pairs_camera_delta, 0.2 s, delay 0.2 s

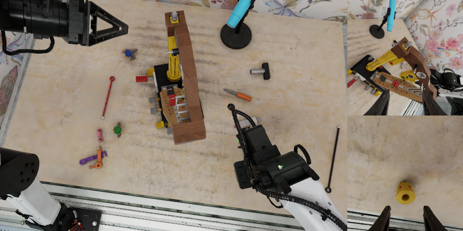R 213 159 671, 7 22 97, 98 -22 -2, 45. L -103 -160 431, 85 -4 52, 50 37 -78, 44. Camera 764, -1 -25 -97

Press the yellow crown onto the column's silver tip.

R: position x=+2 y=+4 z=+0 rotation rx=-0.9 ry=+0.1 rz=+0.1 grip=+1 | L: rotation rx=-0.1 ry=+0.0 rz=+0.0 grip=-1
